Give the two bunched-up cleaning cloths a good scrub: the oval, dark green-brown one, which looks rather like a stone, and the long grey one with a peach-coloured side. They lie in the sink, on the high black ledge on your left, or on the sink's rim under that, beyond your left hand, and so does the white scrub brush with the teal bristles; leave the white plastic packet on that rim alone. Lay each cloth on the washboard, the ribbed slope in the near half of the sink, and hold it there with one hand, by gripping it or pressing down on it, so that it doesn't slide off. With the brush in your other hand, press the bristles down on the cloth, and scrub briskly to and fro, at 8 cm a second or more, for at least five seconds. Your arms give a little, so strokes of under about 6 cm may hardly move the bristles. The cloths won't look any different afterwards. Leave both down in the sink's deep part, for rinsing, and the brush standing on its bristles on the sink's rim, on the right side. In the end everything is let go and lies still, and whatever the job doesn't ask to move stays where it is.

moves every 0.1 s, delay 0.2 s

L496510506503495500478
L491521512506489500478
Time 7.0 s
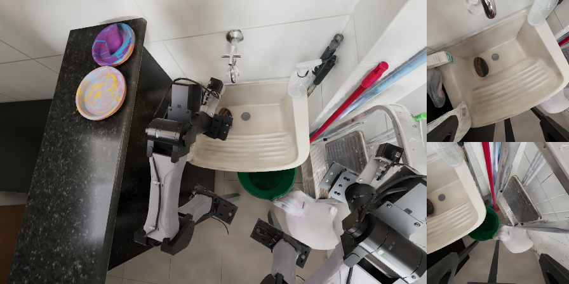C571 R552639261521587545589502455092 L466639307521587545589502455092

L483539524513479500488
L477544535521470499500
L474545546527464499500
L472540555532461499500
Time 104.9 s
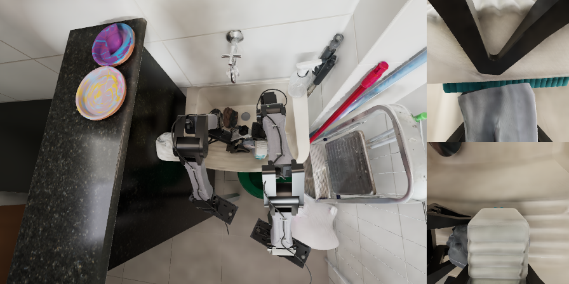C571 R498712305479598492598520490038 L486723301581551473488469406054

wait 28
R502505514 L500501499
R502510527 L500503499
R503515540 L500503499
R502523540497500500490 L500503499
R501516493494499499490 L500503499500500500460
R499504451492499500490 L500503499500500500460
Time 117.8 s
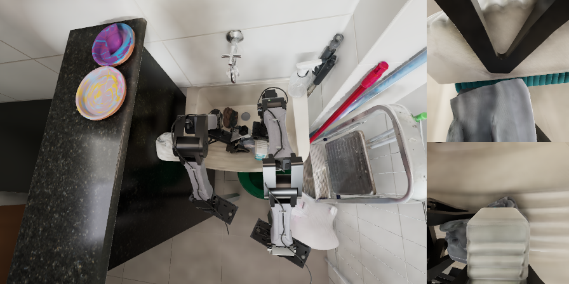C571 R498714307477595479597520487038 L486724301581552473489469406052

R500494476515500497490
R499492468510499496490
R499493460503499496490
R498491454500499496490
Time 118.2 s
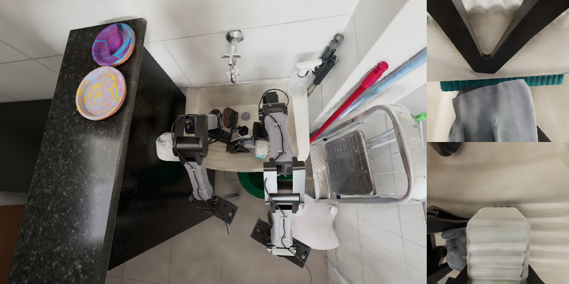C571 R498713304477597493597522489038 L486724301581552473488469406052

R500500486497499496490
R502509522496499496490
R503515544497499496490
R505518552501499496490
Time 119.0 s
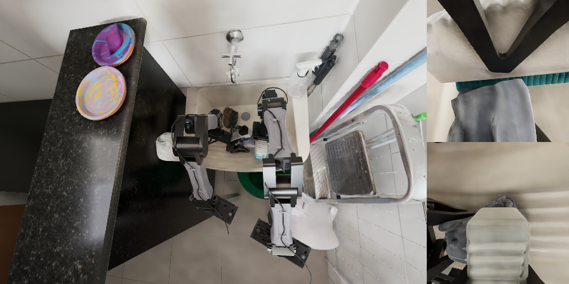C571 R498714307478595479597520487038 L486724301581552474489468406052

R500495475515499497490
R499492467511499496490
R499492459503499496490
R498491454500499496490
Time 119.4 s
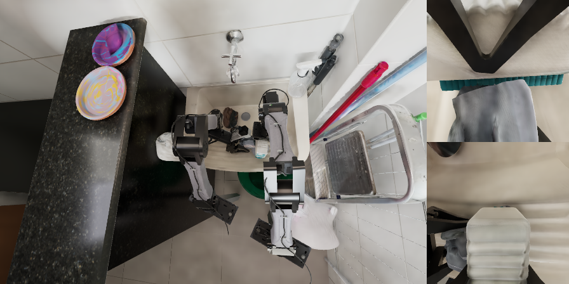C571 R498713305477597492597522489038 L486724301581552473489469406052

R500500487497499496490
R501509523496498496490
R503515544496499496490
R505518552500499496490
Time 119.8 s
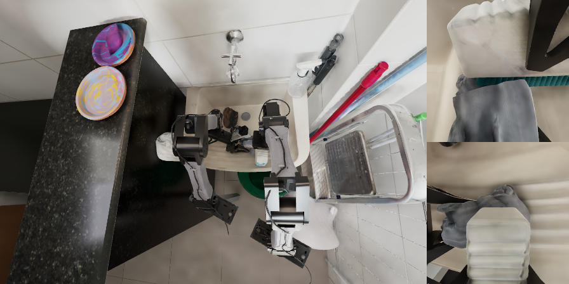C571 R498711299477597492597523489038 L486724301581552473489469406052

R505521558507499496490
R506524566511499496490 L501499499
R503514532514499497490 L501499499
R501502495515499497490 L502499498
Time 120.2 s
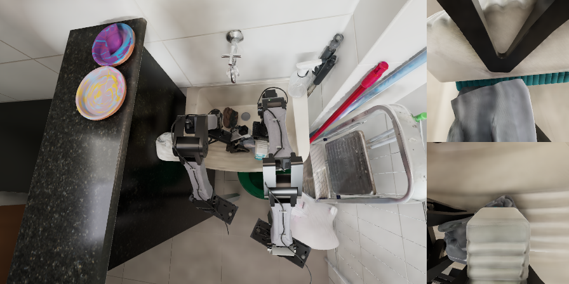C571 R498714307478595479597520487038 L485724301581552474490469406052

R500495476515499497490 L502499498
R499492468510499496490 L502499499
R498493460503498496490
R498491454500498496490
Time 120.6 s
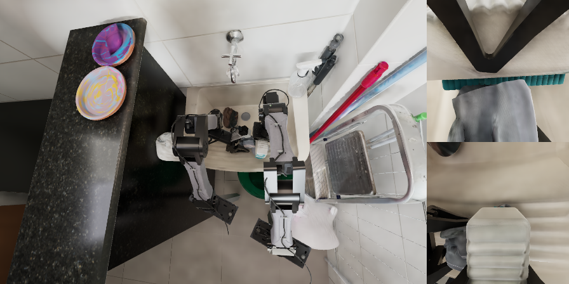C571 R498713305477597492597522489038 L485724301581552474489469405052

R500500486497498496490
R501509523496498496490
R503515544497499496490
R505518552501499496490
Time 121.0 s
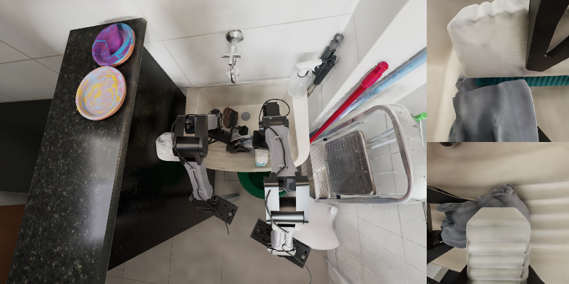C571 R498711299476597492597523489038 L485724301581552474489469405052

R505521558507499496490 L501499498
R506524567511499496490 L502499498
R503514533513499496490 L502499498
R501502495515499497490 L502499498
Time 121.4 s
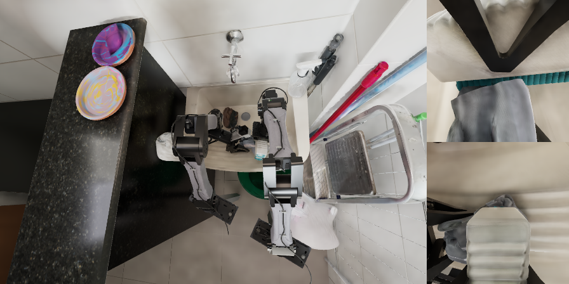C571 R498714307477595479597520487038 L485724301581552474489469405052

R500495475515499497490 L502499498
R499492467510499496490 L502499498
R499493460503499496490 L502499499
R498491455500499496490 L502499499
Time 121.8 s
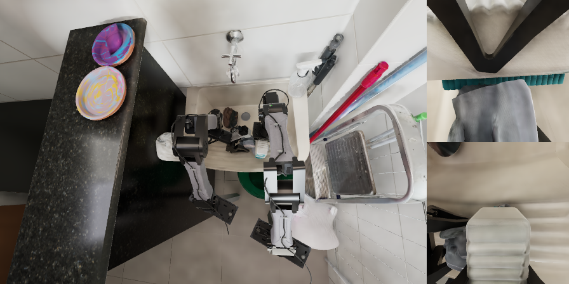C571 R498713305477597492597522489038 L485724301581552474489470405052

R500499486497498496490 L502499498
R501509523496498496490 L502499498
R502511530497498496490 L502499499
R504510524501499496490 L502499499
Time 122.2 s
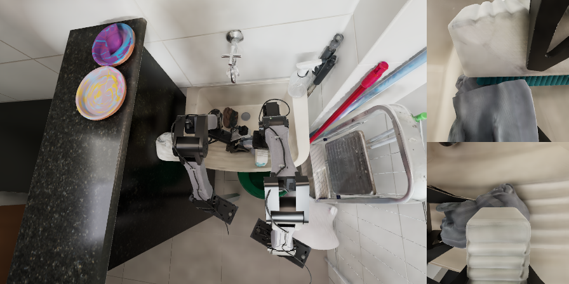C571 R498712299477597492597523489038 L485724301581552474489470405052

R503510518506499496490 L502499498
R503510519507499496490 L502499498
R504510519507499496490 L502499498
R504510519508499496490 L501499498
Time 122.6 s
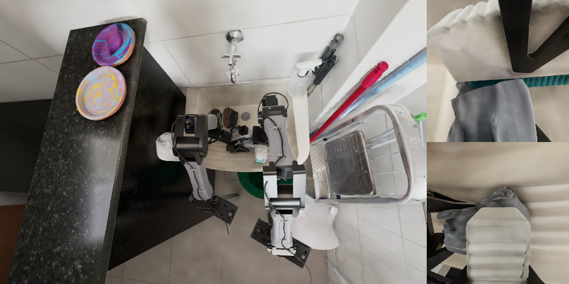C571 R498712300477596486597522488038 L485724301581552474489469405052

R503510518508499496490 L502499498
R503510518508499496490 L502499498
R507499521508499496490 L501499498
R512487523508499496490 L502499498
R524469529509499495490 L502499498
R537453534511499494490 L502499498
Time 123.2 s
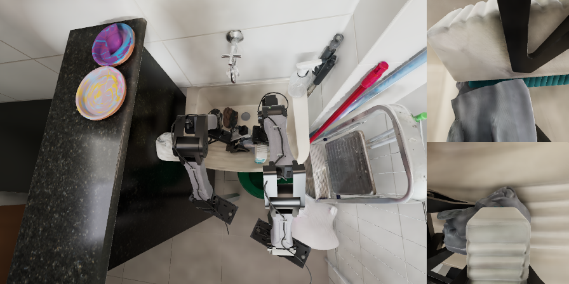C571 R498711300477596485597522488038 L485724301581552474489470405052

R557451538517498489490 L501499498
R576458538521498484490 L501499498
R589470534522497480490 L501488506
R595471537525495476490 L501478513
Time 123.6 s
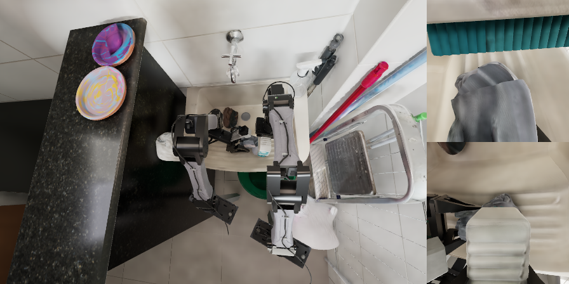C571 R506702307477597490597522488038 L486724301581552474488470405052

R590474543527494476490 L503469527499495502490
R584478549528494475490 L505464543502489504490
R568486550526495478490 L507475555506477510490
R555493549523496480490 L510486562509468515490
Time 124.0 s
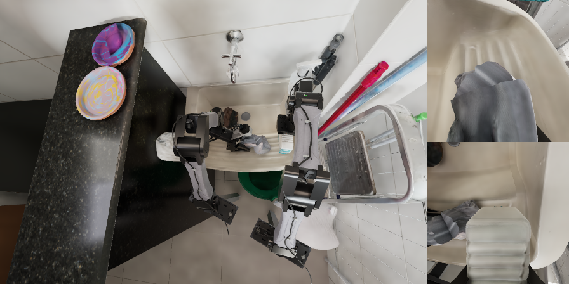C571 R526702309485599497599515491038 L487721304581552472489466406052

R544497545519497483490 L511497569512461519490
R539500542517499484490 L512505575513457520490
R538495539517500485490 L511506584516454520490
R537489537517500485490 L510502590519452520490
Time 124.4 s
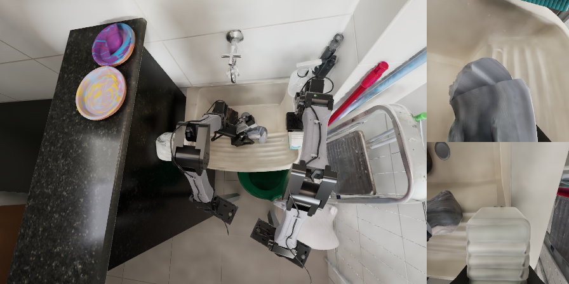C571 R532706313488599501599512496038 L491723312573568492519468407052

R537485535517501485490 L509499589521451519490
R537485534516501485490 L509500586523450518490
R537484534516502485490 L510508576519448512490
R537483534516502485490 L511515570515445507490
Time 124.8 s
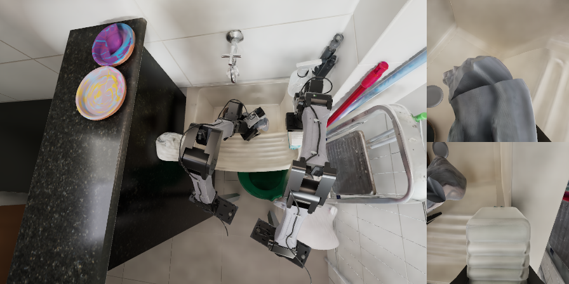C571 R532707314488599501599512497038 L496731325550585519556486418052

R537483533516502484490 L513517564514443502490
R537483533516502484490 L516514561516442499490
R535483531516502485490 L516512553517452497490
R534485529515503486490 L513513545516461495490
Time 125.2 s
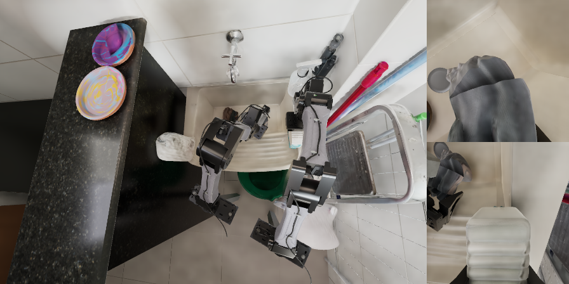C571 R532707315488599503599512498038 L500747330522592533585498448052

R533487527514503486490 L505512534513473494490
R532487527513504486490 L500512526511481495490
R532487527513504486490 L501505523510487495490
R532487526513504486490 L503504520509491496490
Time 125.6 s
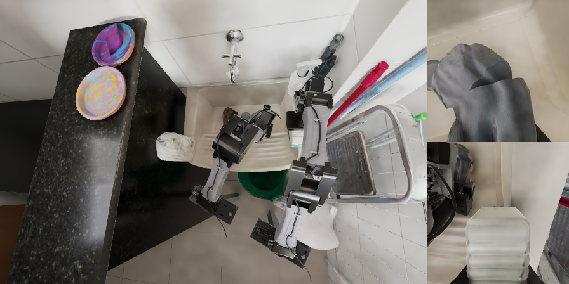C571 R532706316488599504599512499038 L502755334511590543596502472052

R531489524512504486490 L504502517508493496490
R518492516509502491490 L504500516507495497490
R496493511505499497490 L504498515507496498490
R485494507503497501490 L503497514506497498490
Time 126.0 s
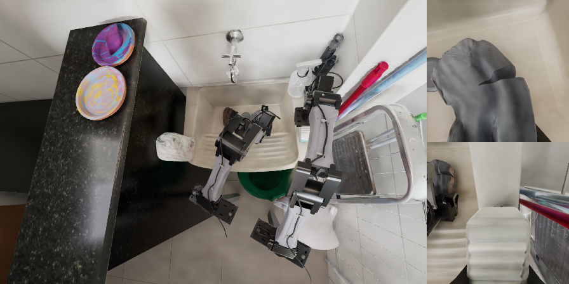C571 R546705320502599513600499493038 L502758335511588546597500477052

R482494503502497503490 L503496514506497498490
R486495501501498503490 L503496513506497498490
R493495499 L503496513506497498490
R496498497 L503496513506497498490
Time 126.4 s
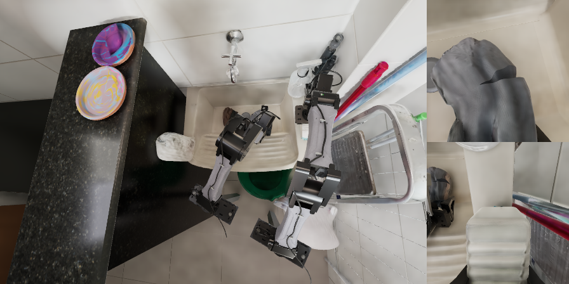C571 R543704323503599515600497496038 L502758336511588546597500477052

R497500497 L503495513505497498490
R497502496 L503495512504498498490
R498503496 L503494511504498498490
R498503496 L503493510504498498490
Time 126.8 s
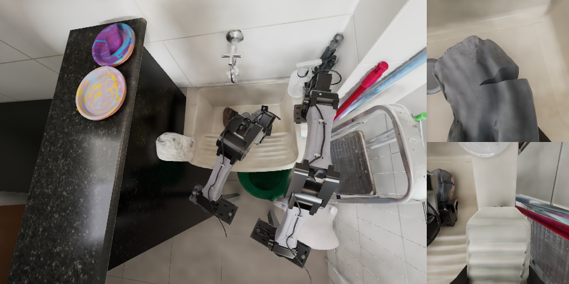C571 R542703323503599517600498496038 L502759336510588547597501477052

R498502497 L502493510504498498490
R499502497 L502493509503498498490
R500502497 L503493509503499498490
R500502497 L502494507
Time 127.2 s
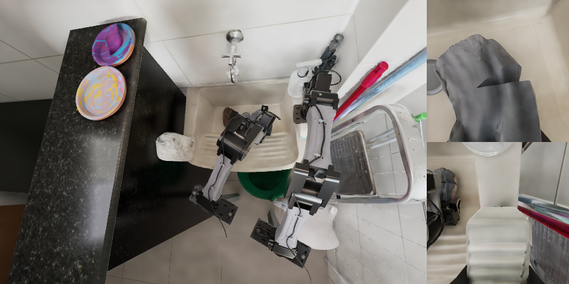C571 R541703323501599517600499496038 L502759337510587548598501478052

R500501498 L501495505
L500497503
L500498502
L500498501
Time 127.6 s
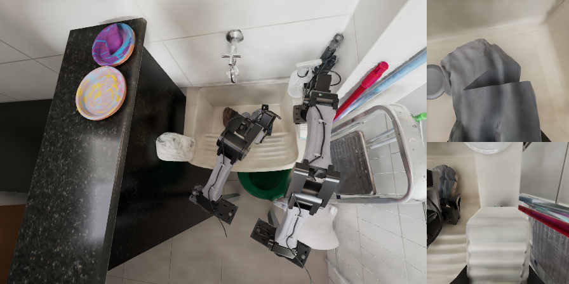C571 R541703323501599516600500496038 L503758338511586550598500478052

L500498501
L501498501
L501498501
L501498500
L501498500
L500498500
L500498501
R500503500
R501506501
R501507501
R501510500
R500513500
R501513501
R501512504
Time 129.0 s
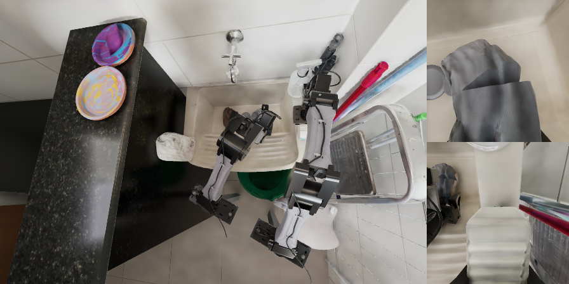C571 R541705321501599514600500496038 L503758338511586550598500478052

R502513505
R502513505
R502513506
R502514506
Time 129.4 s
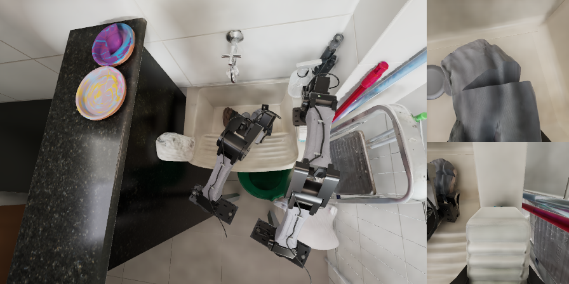C571 R541707321500599513600500496038 L503758338511586550598500478052

R502514506
R500500500500500500490
hold
hold
